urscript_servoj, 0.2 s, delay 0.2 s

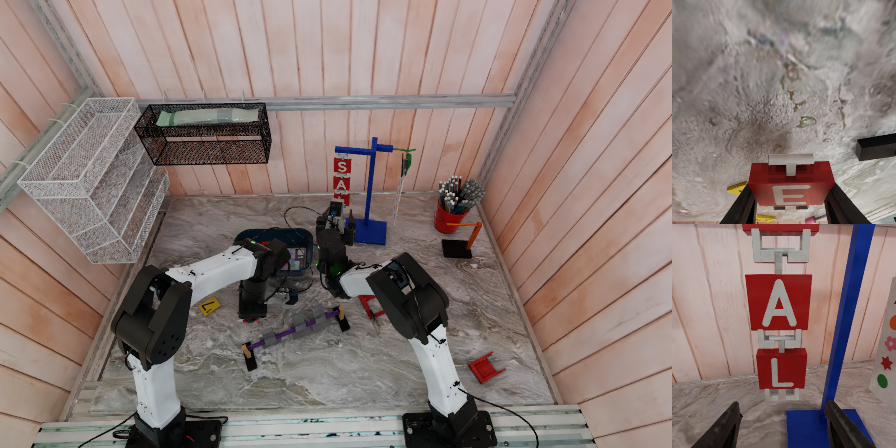R joints 36 125 71 55 47 0, 519 -80 176, 98 -19 -1, -19 -98 0, 60. L joints -32 112 78 -66 -12 49, 284 168 50, -4 26 -96, -99 -14 1, 46. Camera -114 -51 893, 64 -2 -77, -3 -100 0
servoj([0.6293, 2.1899, 1.2322, 0.9565, 0.8209, 0.0029]) # right
rq_move(88) # right
servoj([-0.5598, 1.9544, 1.3611, -1.1522, -0.2034, 0.8588]) # left
rq_move(127) # left

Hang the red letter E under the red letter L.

servoj([0.6333, 2.1454, 1.1839, 0.8103, 0.8340, 0.1126]) # right
rq_move(43) # right
servoj([-0.5596, 1.9484, 1.3753, -1.0879, -0.1803, 0.8219]) # left
rq_move(144) # left
